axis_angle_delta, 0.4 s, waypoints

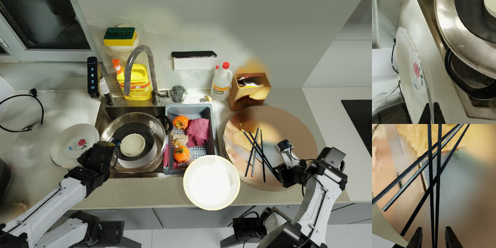R 189 -371 317, 51 20 -84, 37 -93 0, 28. L 265 342 298, 63 52 -57, -34 -48 -81, 6. Camera -89 -13 1059, 54 -2 -84, -2 -100 1

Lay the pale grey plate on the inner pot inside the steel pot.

right position: 0.0 0.0 0.0; rotation: -0.80 -0.11 0.59 0.1; gripper: 2.9
left position: 2.9 -16.1 -1.7; rotation: 0.11 0.05 -0.99 26.6; gripper: 0.0
